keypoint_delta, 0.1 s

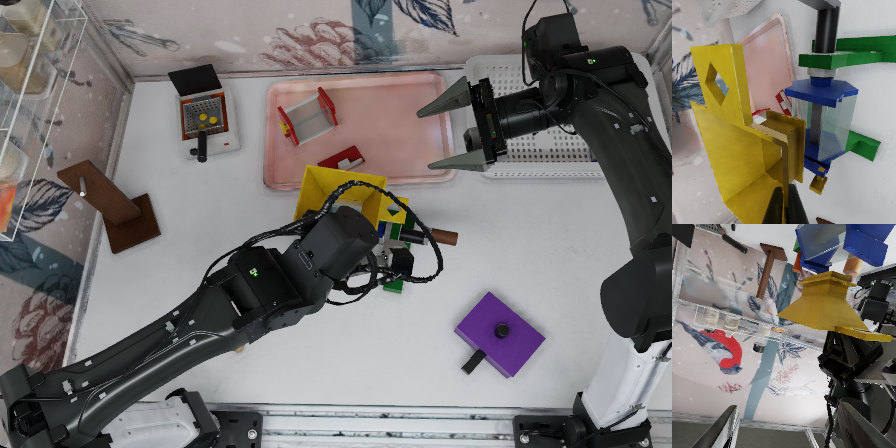R 83 589 381, -96 28 -9, 18 32 -93, 69. L -52 668 288, 16 69 70, -15 72 -67, 2. Camera 905, -8 91 40, 100 8 0

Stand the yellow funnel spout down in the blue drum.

R500500500499499504501502496 L500509496503494505501500498
